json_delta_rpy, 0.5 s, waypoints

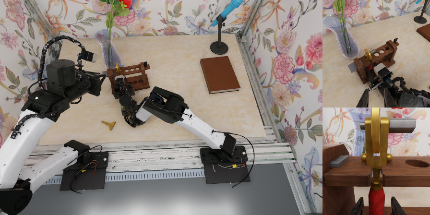R 389 156 73, 97 20 10, 20 -98 0, 35. L 256 188 271, 78 -36 -51, -41 -91 1, 22. Camera -191 -34 829, 47 -1 -88, -4 -100 -1

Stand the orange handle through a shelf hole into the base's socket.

{"right": {"position": {"x": -24.6, "y": -8.5, "z": 1.2}, "rotation": {"roll": 0.7, "pitch": -0.4, "yaw": 0.3}, "grip": 0.39}, "left": {"position": {"x": -0.3, "y": 0.0, "z": -0.3}, "rotation": {"roll": 0.1, "pitch": 0.2, "yaw": -0.6}}}
